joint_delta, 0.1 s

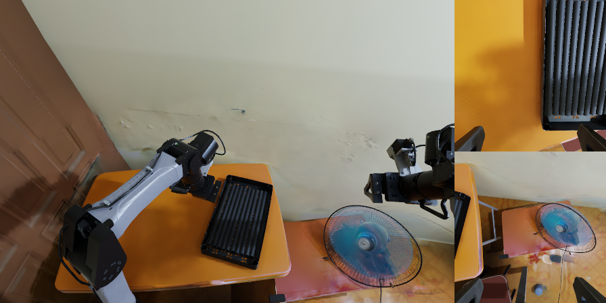R joints -12 77 100 -83 -5 -11, 283 -353 310, 49 -1 -87, 0 -100 1, 92. L joints -28 99 95 -73 -2 -15, 327 145 181, 22 -6 -97, -22 -97 1, 91. Camera -85 34 819, 68 4 -73, 6 -100 0

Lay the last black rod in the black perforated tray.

L503497502526484507501
